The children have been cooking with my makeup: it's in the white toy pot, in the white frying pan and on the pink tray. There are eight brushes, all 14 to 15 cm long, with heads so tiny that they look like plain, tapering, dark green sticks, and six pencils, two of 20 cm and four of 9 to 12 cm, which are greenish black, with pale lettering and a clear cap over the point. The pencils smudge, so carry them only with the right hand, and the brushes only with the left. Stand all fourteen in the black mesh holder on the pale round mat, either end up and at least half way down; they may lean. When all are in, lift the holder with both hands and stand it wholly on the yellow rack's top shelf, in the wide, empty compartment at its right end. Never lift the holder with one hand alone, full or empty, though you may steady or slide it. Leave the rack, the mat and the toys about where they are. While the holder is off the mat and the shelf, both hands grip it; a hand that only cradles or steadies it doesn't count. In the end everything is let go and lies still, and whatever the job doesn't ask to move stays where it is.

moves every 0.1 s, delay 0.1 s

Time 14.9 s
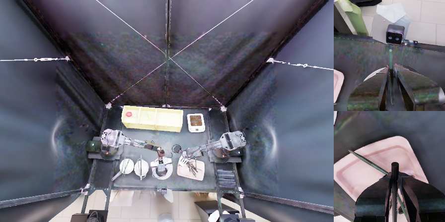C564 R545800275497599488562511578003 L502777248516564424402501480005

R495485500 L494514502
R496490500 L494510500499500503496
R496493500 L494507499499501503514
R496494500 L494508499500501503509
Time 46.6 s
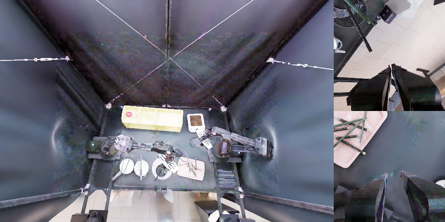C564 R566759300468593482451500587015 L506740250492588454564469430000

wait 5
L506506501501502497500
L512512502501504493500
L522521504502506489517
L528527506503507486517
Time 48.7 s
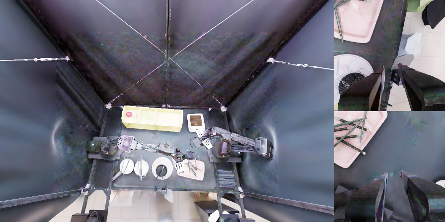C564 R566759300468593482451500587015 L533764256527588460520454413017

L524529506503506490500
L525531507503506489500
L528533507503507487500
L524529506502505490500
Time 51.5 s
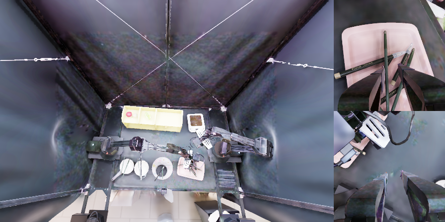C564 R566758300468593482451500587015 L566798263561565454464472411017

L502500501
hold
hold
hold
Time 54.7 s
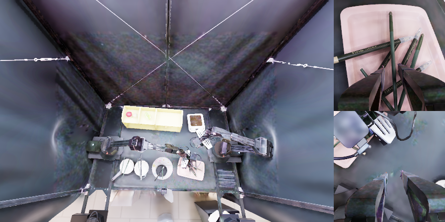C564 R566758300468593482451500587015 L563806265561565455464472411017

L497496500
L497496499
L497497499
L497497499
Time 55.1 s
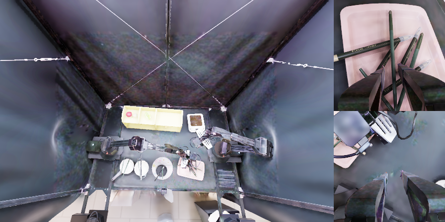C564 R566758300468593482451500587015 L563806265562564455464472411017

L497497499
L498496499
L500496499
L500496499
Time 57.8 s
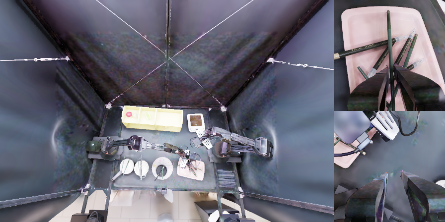C564 R566758300468593482451500587015 L560800265561566456466471411005

L474463494498488513496
L470464490498488515496
L468465488499488516496
L468468491499487517496
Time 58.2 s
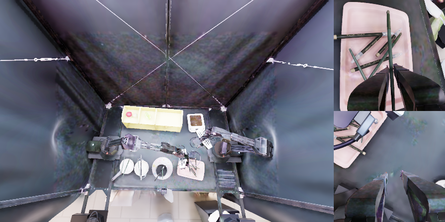C564 R566758300468593482451500587015 L551784263555574462489462408005

L468468492499486517496
L468469492499486517496
L470467492498487516496
L471465491498487515496
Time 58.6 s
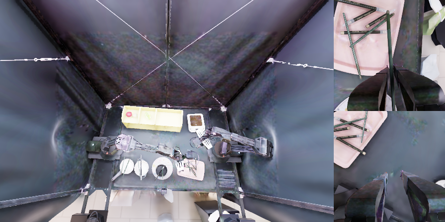C564 R566758300468593482451500587015 L540775261545583468511459409005

L472464492498486515496
L472464491498486515496
L471465491498486515496
L471468491498486515496
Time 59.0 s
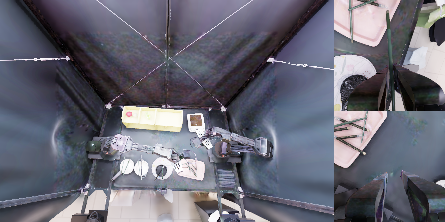C564 R566758300468593482451500587015 L529763258532590471535460415005

L471471492498485516496
L472475492498485516496
L472478492498485516496
L471480491498486516496
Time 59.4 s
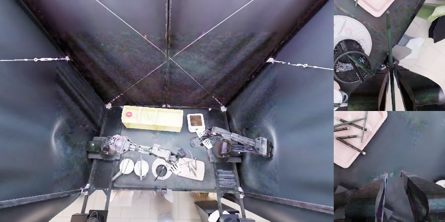C564 R566758300468593482451500587015 L517752254517595473561468427005

L471480490498486516496
L476484492498488513496
L481487493498491510496
L490494496499495506496
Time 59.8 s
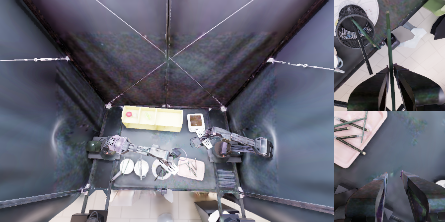C564 R566758300468593482451500587015 L508746252505596471575478438005

L497498498500497502496
hold
L501501499
L501504499
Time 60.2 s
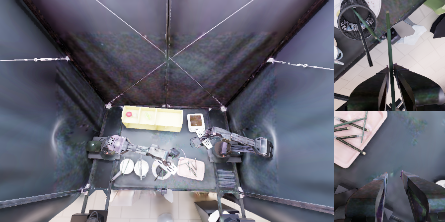C564 R566758300468593482451500587015 L507745252504596471576478439005

L501504499
L501504499
L501504499
L501503500
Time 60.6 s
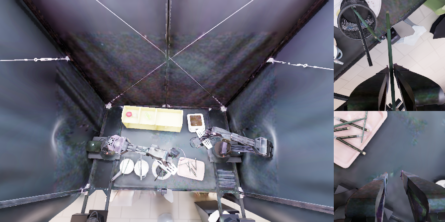C564 R566758300468593482451500587015 L507745251504596471577478440005

L501503500
L501503500
L501502500
hold
hold
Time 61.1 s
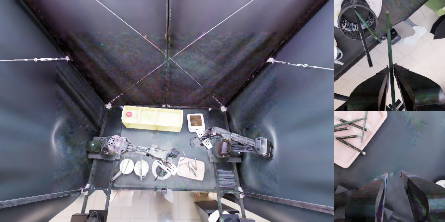C564 R566758300468593482451500587015 L507745251504596471577479440005

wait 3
L494498498499497503496
L488496497499495506496
L477501494498491511496
L469507491497488515496
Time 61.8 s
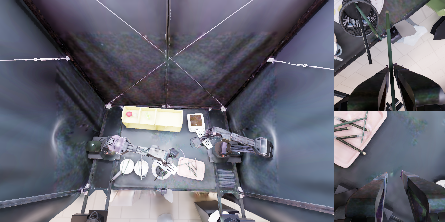C564 R566758300468593482451500587015 L504746250499596471582484446005

L470518492497489513496
L475528494497492511496
L480530496498493508496
L488533501498495505496
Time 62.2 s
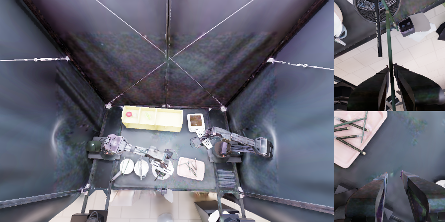C564 R566758300468593482451500587015 L496755248489594467590495456005

L495535504499498503496
L499533506
L501535509
L503540513
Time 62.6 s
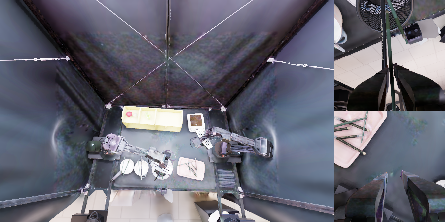C564 R566758300468593482451500587015 L495764248489594466590496457005

L503535513
L503530512
L502528510
L500524508
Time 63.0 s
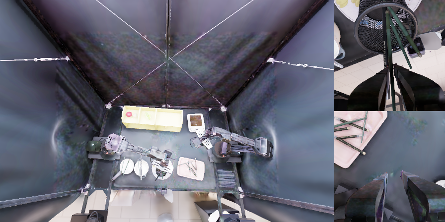C564 R566758300468593482451500587015 L497775251489594466590496457005

L500519507
L498513506
L498508505
L498505505500499501514
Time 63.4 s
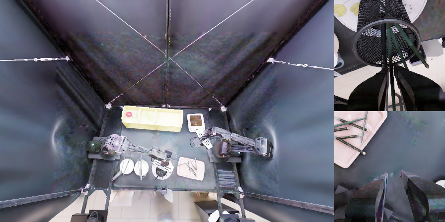C564 R566758300468593482451500587015 L498779252489594467590496458005

L498505505500499501509
L497504505499500502505
L497503504
L498503504
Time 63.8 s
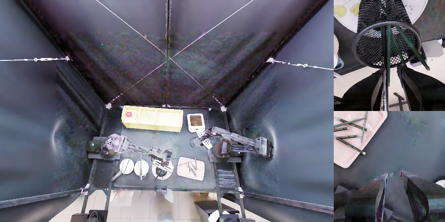C564 R566758300468593482451500587015 L498780252488593466591496458013

L498503502
L499495502
L500488504
L506472506501497499500
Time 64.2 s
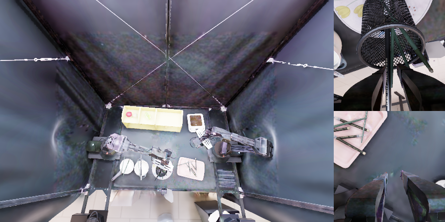C564 R566758300468593482451500587015 L496780253486593466591498458013

L512457507501495496500
L521449507502490494507
L528447508503485492507
L532459508504482490505
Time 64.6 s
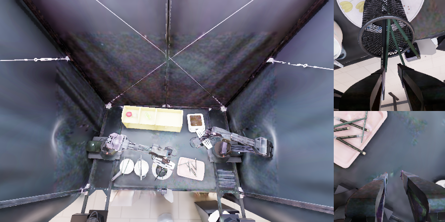C564 R566758300468593482451500587015 L502768256492594467595497468019

L534471509505481490500
L536485509505480490500
L536496509505480490500
L536504509505480491500
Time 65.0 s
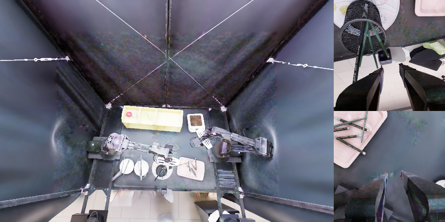C564 R566758300468593482451500587015 L511763258506596472599491488020

L537505508505480491500
L537506508505480491500
L537505506505480490500
L536505506505481490500
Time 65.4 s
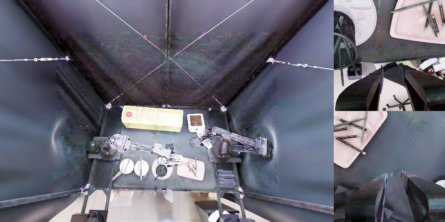C564 R566758300468593482451500587015 L523767263520596482597483514020

L535504504505481490500
L535503504505481491500
L536503504505481491500
L535504504505482491500
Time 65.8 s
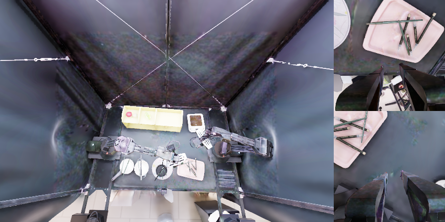C564 R566758300468593482451500587015 L535771266531595494589473537020

L533507503505483491500
L525516501504488492500
L517525499503493494500
L512524498502496495500
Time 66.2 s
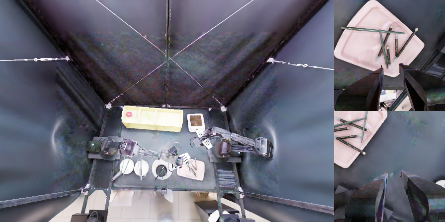C564 R566758300468593482451500587015 L545779269539592506577464553020

L508528498502497497500
L506528497502498498500
L504525496501498498500
L503519496
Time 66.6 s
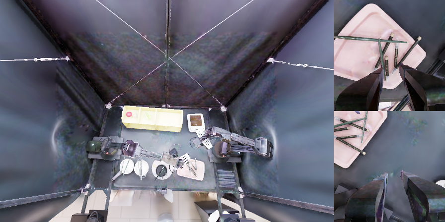C564 R566758300468593482451500587015 L547789270540591509574462555020

L503514496
L502511496501500498500
L502509496
L502506496
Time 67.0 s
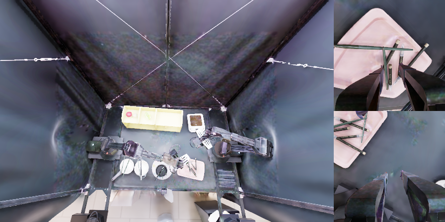C564 R566758300468593482451500587015 L548796270540591510573461556020

L501505496
L501504496501500499500
L501504496
L502503496
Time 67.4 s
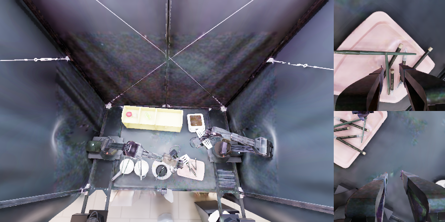C564 R566758300468593482451500587015 L548799270540591511573461556020

L501500495
L501497495
L501495495
L501495495
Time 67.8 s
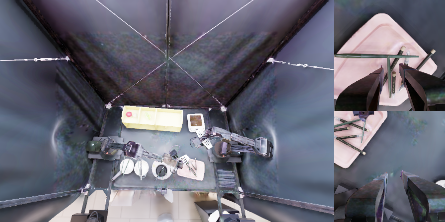C564 R566758300468593482451500587015 L548800270540591511573461556020

L501495495
L501495495
L501495496
L501495497
L501495499
L502495501
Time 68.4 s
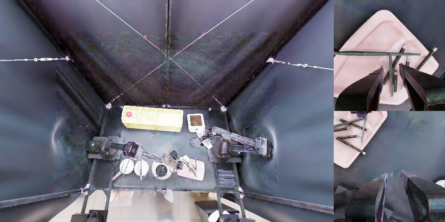C564 R566758300468593482451500587015 L548800269540591511573461556020

L501496501
L501496501
L501496501
L501496500
L501497499
L501496500
L501497499
L501498500
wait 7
L500501499
L499504496
L501505497
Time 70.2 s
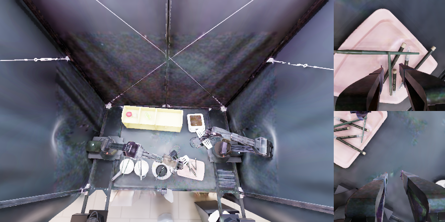C564 R566758300468593482451500587015 L549800269541591511573460556020

L503507497
L503510497
L502516498
L501519498
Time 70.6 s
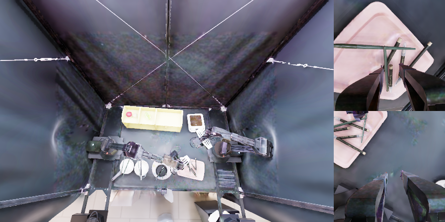C564 R566758300468593482451500587015 L550798268543590510572459556020

L501519498
L501519498
L501519498
L501518498
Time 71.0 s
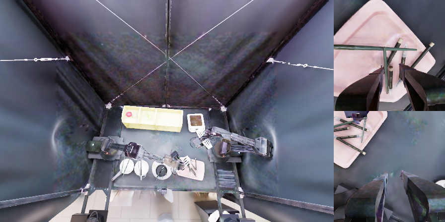C564 R566758300468593482451500587015 L552801267543590510572459556020

L501518498
L501520498
L500519498
L499516498
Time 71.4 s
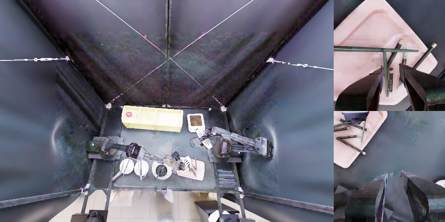C564 R566758300468593482451500587015 L553803267543590511572459557020

L498514499
L497513499
L497513499
L497513499
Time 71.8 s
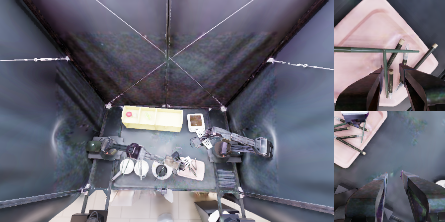C564 R566758300468593482451500587015 L554803267543590511572459557020

L497513499
L497509499
L498505499
L499503500
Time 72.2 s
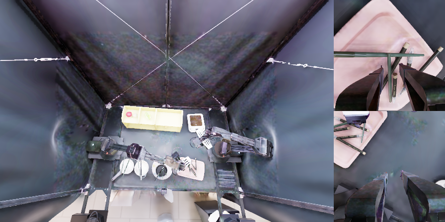C564 R566758300468593482451500587015 L553806267542590511572460556020

L499503500
L499502500
hold
hold
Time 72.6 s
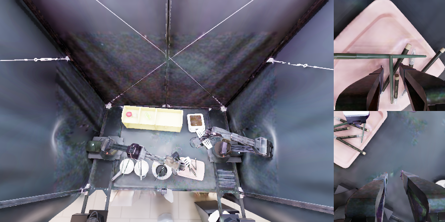C564 R566758300468593482451500587015 L553806267541591511573460556020

L500500500500500500480
L500500501500500500480
L500500501500500500492
hold
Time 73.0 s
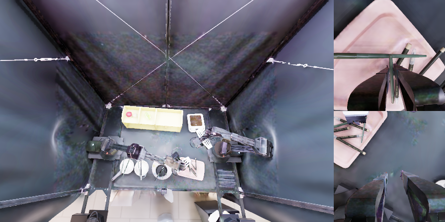C564 R566758300468593482451500587015 L553806267541591511573460556005

L499494500
L498486500
L497468499501501499496
L497450499501503498496
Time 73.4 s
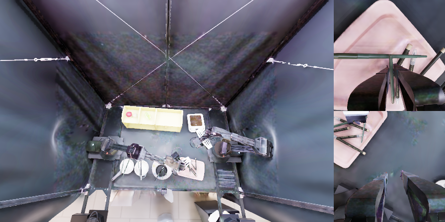C564 R566758300468593482451500587015 L552806267540591511573461556005

L497432497503507496496
L497424497504510494496
L496420496505512493496
L496420497505513493496
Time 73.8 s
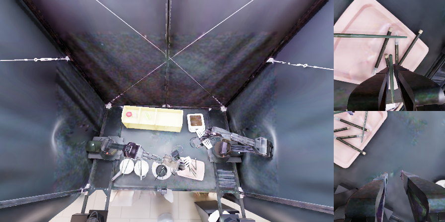C564 R566758300468593482451500587015 L550787266543590511577457546005

L494434497506515493496
L493446497506516492496
L490461496507518492496
L489472496508520492496
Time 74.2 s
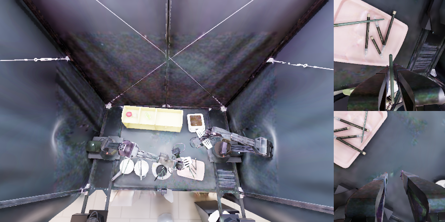C564 R566758300468593482451500587015 L548768265551586509581449527005

L488477495507521492496
L488478496507521492496
L488479496506520493496
L488479496506520493496
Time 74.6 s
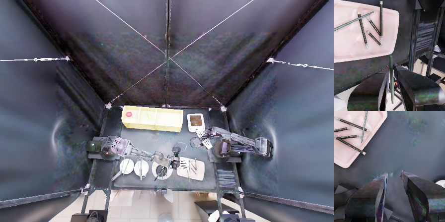C564 R566758300468593482451500587015 L544761263559580502580441499005

L488480496505521494496
L488480496505521494496
L488480498504520494496
L489480500503520494496
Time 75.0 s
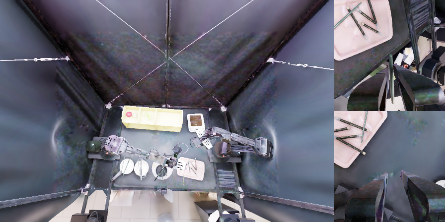C564 R566758300468593482451500587015 L539755259564577491572437472005

L489481500503520494496
L489482501503520494496
L488481499502520495496
L488481499501520495496
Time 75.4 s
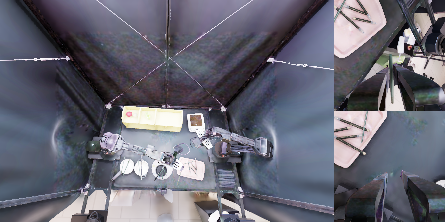C564 R566758300468593482451500587015 L535750257564573477557435450005

L488485500500520495496
L488487500500520495496
L488491499500520495496
L488493498500520495496
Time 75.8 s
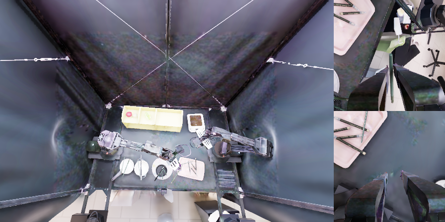C564 R566758300468593482451500587015 L531745255560570462535434434005

L488493498499520495496
L487493498498520495496
L487494498498520495496
L488493498498520495496
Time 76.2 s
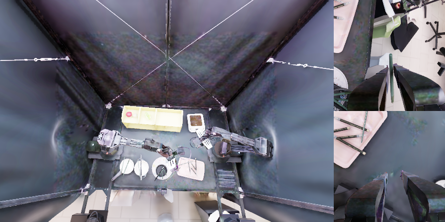C564 R566758300468593482451500587015 L526744253552567447511433426005

L488495498498520495496
L489496498498520494496
L491498498497520494496
L491499497497520494496
